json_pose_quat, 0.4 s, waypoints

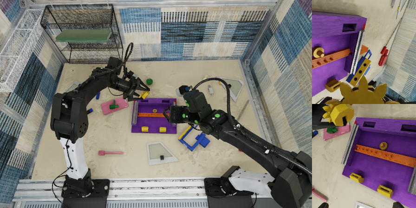R 273 -66 191, 48 57 -67, 28 -82 -50, 61. L 402 55 150, -2 -83 -56, 21 -55 81, 60. Camera -102 -11 898, 51 1 -86, -1 -100 -2
{"right": {"position": [0.273, -0.066, 0.191], "rotation": [0.292, -0.911, -0.060, -0.284], "gripper": 0.061}, "left": {"position": [0.402, 0.055, 0.150], "rotation": [0.465, 0.879, 0.088, -0.060], "gripper": 0.060}}

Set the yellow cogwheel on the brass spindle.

{"right": {"position": [0.260, -0.053, 0.226], "rotation": [0.430, -0.852, 0.086, -0.287], "gripper": 0.062}, "left": {"position": [0.356, 0.033, 0.180], "rotation": [0.472, 0.827, 0.228, -0.203], "gripper": 0.018}}
